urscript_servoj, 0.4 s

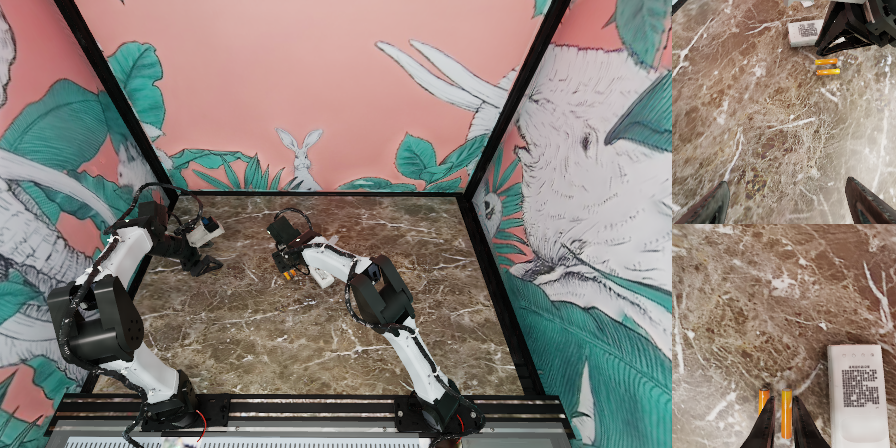R joints 46 134 111 -36 5 9, 413 100 52, 41 31 -86, 58 -81 -1, 15. L joints 11 97 76 -55 37 67, 368 294 143, 33 -54 -78, -84 -54 1, 84. Camera -119 -57 880, 63 0 -77, 1 -100 0
servoj([0.8039, 2.3364, 1.9380, -0.6295, 0.0878, 0.1577]) # right
rq_move(214) # right
servoj([0.1865, 1.6957, 1.3350, -0.9666, 0.6449, 1.1707]) # left
rq_move(19) # left

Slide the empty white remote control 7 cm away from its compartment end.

servoj([0.7291, 2.0400, 1.5454, -0.3860, 0.0555, 0.0639]) # right
rq_move(216) # right
rq_move(18) # left
